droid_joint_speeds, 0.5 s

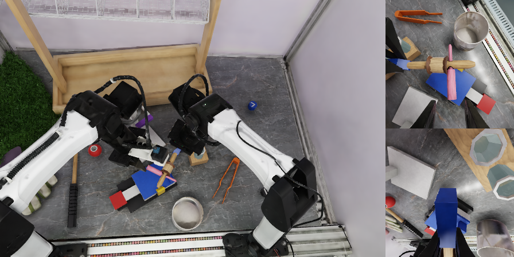R joints 35 105 90 -68 -13 62, 283 -64 135, -2 26 -96, -47 -85 -22, 17. L joints -36 100 92 -75 32 81, 227 32 183, -24 -47 -85, -88 47 -1, 33. Camera 5 -6 865, 42 -13 -90, -6 -99 11

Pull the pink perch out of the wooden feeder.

[0.00, 0.00, 0.00, 0.00, 0.00, 0.00, 1.00, -0.05, 0.00, -0.11, 0.17, -0.01, -0.09, 0.63]
